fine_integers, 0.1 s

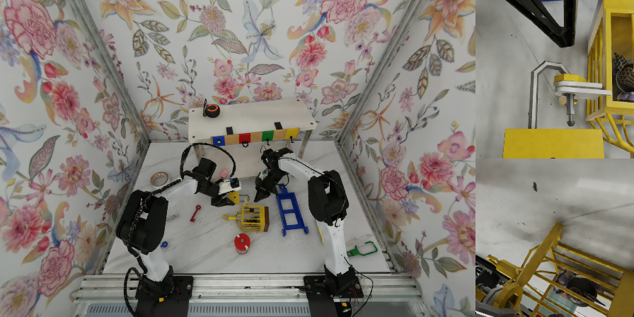R 317 -43 76, -37 52 -77, -19 -85 -48, 0. L 320 64 91, 3 -71 -70, -100 -4 -1, 54. Camera -110 31 878, 64 1 -77, 0 -100 -1
31728,-4291,7650,-25392,1096,5560,0,31955,6393,9075,17959,-17320,7532,5437

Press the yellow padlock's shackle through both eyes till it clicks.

31616,-4477,7358,-25465,1121,5662,0,31586,6368,8775,17976,-17216,7359,1371
